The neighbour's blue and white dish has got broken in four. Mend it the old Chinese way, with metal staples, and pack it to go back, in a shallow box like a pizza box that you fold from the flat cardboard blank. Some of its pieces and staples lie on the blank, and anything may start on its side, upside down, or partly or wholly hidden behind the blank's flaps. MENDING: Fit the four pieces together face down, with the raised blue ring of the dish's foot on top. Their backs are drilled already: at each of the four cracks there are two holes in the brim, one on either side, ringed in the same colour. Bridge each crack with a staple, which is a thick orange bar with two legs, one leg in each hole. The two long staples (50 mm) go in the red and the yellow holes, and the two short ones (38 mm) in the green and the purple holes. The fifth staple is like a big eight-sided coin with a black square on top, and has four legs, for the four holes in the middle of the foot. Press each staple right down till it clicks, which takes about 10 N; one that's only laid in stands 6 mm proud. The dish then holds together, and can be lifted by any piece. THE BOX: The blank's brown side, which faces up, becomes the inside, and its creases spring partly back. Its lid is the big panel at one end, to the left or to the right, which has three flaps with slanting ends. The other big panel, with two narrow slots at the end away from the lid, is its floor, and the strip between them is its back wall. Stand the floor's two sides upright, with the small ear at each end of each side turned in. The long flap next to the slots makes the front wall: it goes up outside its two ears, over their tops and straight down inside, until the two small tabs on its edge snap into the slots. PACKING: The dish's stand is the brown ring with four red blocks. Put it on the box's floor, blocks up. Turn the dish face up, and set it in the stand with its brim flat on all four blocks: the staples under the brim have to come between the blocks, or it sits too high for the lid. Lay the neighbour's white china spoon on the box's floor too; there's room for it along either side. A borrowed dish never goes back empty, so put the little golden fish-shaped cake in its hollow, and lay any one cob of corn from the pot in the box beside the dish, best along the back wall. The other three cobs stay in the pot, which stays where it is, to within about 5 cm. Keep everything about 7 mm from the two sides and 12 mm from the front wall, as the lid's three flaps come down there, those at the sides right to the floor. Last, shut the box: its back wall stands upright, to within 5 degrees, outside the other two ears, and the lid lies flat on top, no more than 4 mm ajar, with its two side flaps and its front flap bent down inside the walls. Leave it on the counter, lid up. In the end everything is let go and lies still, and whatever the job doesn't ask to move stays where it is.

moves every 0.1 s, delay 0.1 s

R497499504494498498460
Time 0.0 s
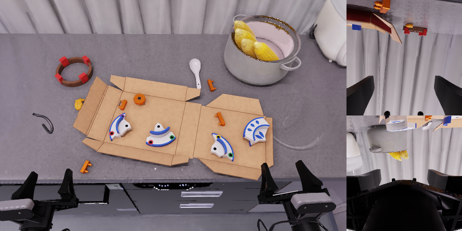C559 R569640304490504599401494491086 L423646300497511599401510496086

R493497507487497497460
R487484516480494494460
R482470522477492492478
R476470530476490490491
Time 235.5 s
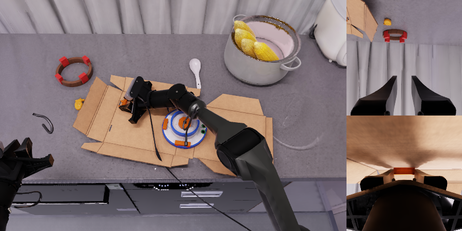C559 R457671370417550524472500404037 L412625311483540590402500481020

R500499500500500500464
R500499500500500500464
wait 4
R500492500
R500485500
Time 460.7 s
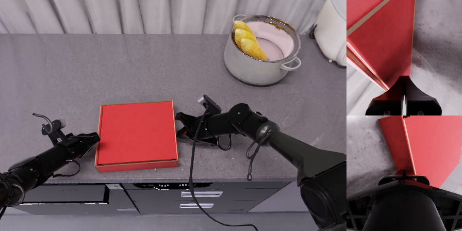C559 R505665336434573519430432520000 L440665336538560571417556498000

R491496500 L503499499
R491496500 L503500499
R491496500 L503500499
R491496500 L503500499
R491496500 L503499499
R496496501 L503499499
R500496502 L503499499
R509492501 L498499500
R517488501 L494498500501501499500
R514489500 L494498500
R513486500 L486497499
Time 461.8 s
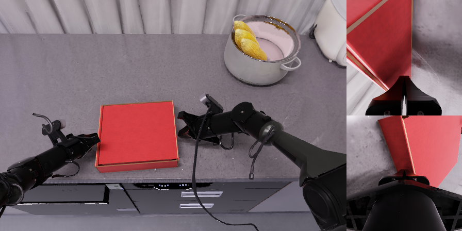C559 R508662336432571518431430520000 L440665335541559570418557500000

R511485498 L480496497
R510484498 L477495497500497501500
R509484499 L476495498500495501500
R506487502 L479494501501494502500
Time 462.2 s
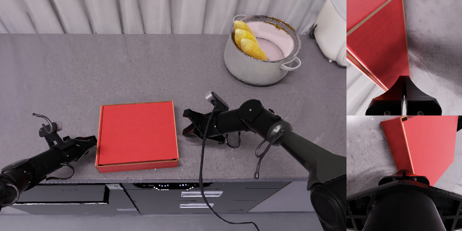C559 R510659335432572517431430519000 L439666333544559568419558502000

R504491503 L480492502502494502500
R503494504 L480492503502494502500
R503495504 L479492502501494502500
R503495504 L479492502501494502500
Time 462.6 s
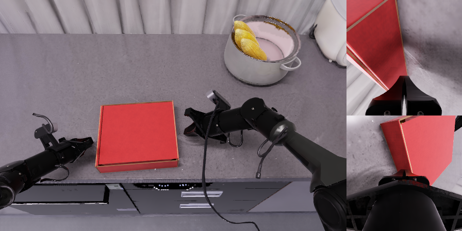C559 R511658334432572517431430519000 L437665331545559567419559503000

R502496504 L478491502502494502500
R502496504 L480491505503493503500
R501498502 L482492507503493503500
L484493507502493502500
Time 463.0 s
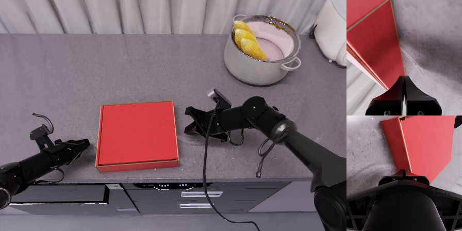C559 R511657335433572518431430518000 L435664330545559567419559503000

L484494507502493502500
L485493508502493502500
L485493508502493503500
L486495508502494502500
